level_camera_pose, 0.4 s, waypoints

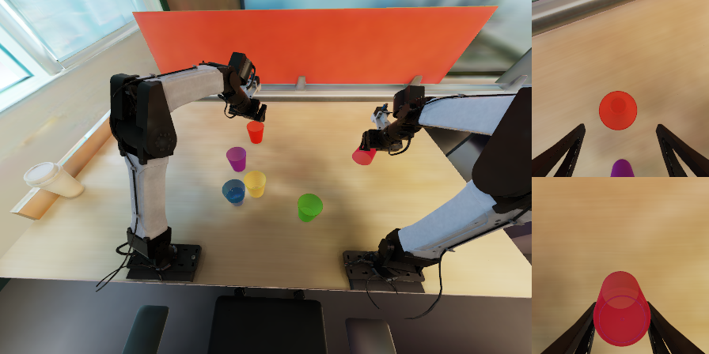R 378 466 456, 2 90 43, 100 0 -6, 60. L -62 421 596, 26 84 47, 89 -2 -45, 94. Camera 567, -2 82 58, 100 2 0
R594617364502590543600500494060 L485605399526584547589498455094

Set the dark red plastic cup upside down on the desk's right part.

R594619363501591541600501496055 L483613398521588543590500456095
